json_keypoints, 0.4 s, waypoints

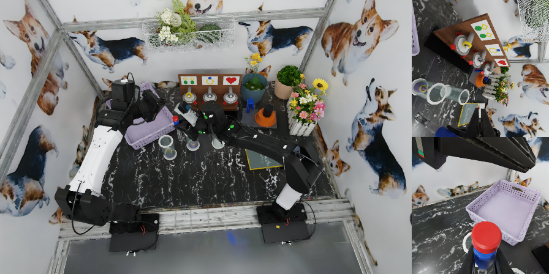R 308 93 263, 35 87 -34, 93 -38 -1, 20. L 364 140 337, 66 -56 -51, 24 -48 84, 2. Camera -197 1 977, 52 -1 -85, -6 -100 -2
{"right": {"points": [265.7, -11.1, 304.5, 289.2, 101.0, 263.5, 326.5, 85.7, 263.0]}, "left": {"points": [285.6, 207.5, 397.9, 367.1, 135.0, 346.7, 361.8, 145.7, 327.9]}}

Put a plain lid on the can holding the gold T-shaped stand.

{"right": {"points": [227.9, -127.6, 329.9, 302.1, -41.2, 290.9, 316.1, -55.5, 290.9]}, "left": {"points": [355.8, 107.9, 370.1, 449.5, 47.7, 317.3, 447.0, 95.7, 288.1]}}
